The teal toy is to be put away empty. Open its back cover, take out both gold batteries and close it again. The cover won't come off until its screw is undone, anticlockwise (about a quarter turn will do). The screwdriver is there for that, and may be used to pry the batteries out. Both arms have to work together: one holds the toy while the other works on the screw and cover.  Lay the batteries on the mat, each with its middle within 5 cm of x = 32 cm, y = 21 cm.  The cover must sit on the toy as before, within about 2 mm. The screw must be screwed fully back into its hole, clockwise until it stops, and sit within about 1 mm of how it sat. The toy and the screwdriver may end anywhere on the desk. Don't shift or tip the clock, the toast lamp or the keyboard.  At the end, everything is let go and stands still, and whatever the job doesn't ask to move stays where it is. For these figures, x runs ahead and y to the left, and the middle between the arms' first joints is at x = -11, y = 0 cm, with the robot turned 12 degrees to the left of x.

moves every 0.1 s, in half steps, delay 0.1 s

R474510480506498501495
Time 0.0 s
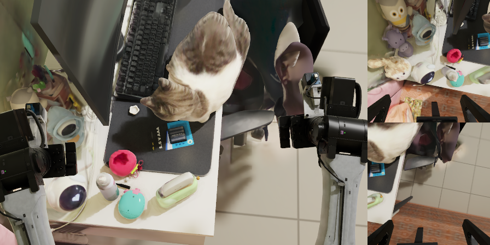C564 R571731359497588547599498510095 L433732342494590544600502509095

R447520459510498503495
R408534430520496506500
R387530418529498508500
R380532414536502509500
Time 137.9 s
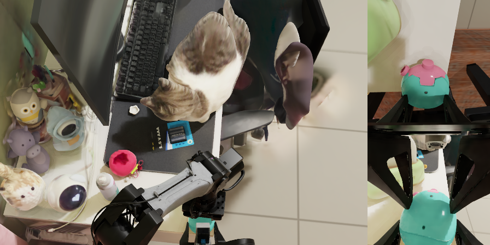C564 R517804323499527596600500501069 L518798326499598483599499487048

R503512495492502498500
R503512495492502498500 L503500499499500497506
R502512496492502498500 L502500501
R504512497492502498500 L500500500500500500506
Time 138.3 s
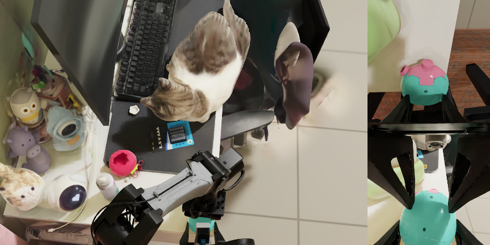C564 R517804323499527596600500501069 L518798326499598482599498487044

R502512496492502498500
R503512495492502498500 L500502500500500500506
R503512495492502498500
R502512496492502498500 L500502500500500500506
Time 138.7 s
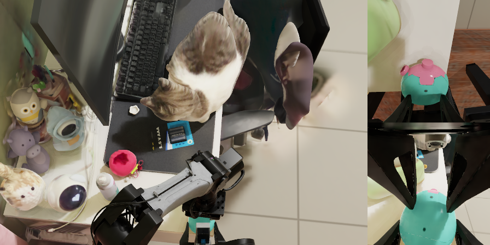C564 R517804323499527596600500501069 L518798326499598482599499487039

R502512496492502498500
R502512496492502498500 L502502501500500500506
R502512496492502498500
R503512495492502498500 L503502499500500500506
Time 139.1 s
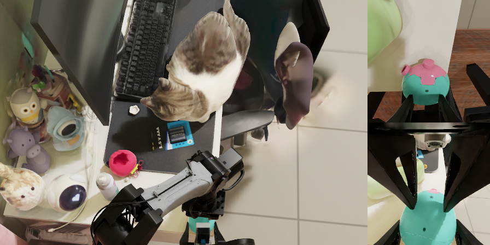C564 R517804323499527596600500501069 L517798326499598482599499487035

R503512495492502498500
R502512496492502498500 L504502500499500497506
R502512496492502498500 L504502500
R502512496492502498500 L504502500499500497506
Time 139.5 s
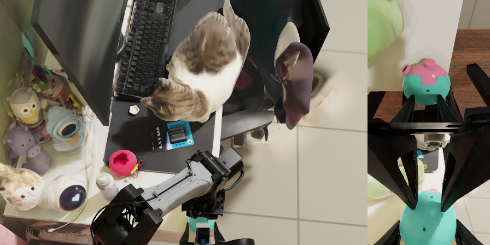C564 R517804323499527596600500501069 L517798326498598483599499487031

R503512495492502498500
R502512496492502498500 L503502499498500499506
R502512496492502498500
R502512496492502498500 L503502499498500499506
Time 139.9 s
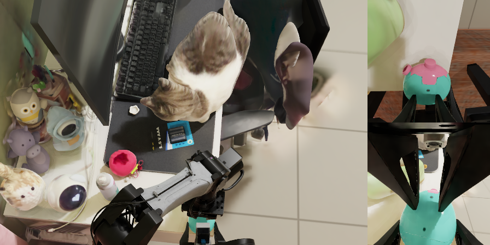C564 R517804323499527596600500501069 L517798326498598482599499487027

R502512496492502498500 L503502499
R502512496492502498500 L503502499501500498506
R503512495492502498500 L504502500
R503512495492502498500 L504502500501502498506
